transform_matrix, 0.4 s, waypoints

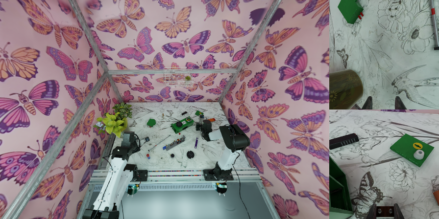R 429 -250 40, 85 7 -51, 8 -100 1, 21. L 197 282 141, 57 -6 -82, -78 -37 -51, 27. Camera -114 77 889, 65 0 -76, -1 -100 0
right matrix: 0.512 0.084 0.855 0.429 0.055 -0.996 0.066 -0.250 0.857 0.013 -0.515 0.040; gripper: 0.021
left matrix: 0.270 -0.780 0.565 0.197 -0.928 -0.366 -0.062 0.282 0.256 -0.508 -0.823 0.141; gripper: 0.027

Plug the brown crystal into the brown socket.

right matrix: 0.573 0.057 0.817 0.390 -0.020 -0.996 0.083 -0.240 0.819 -0.064 -0.570 0.115; gripper: 0.000
left matrix: 0.409 -0.742 0.531 0.223 -0.755 -0.602 -0.259 0.236 0.512 -0.295 -0.807 0.161
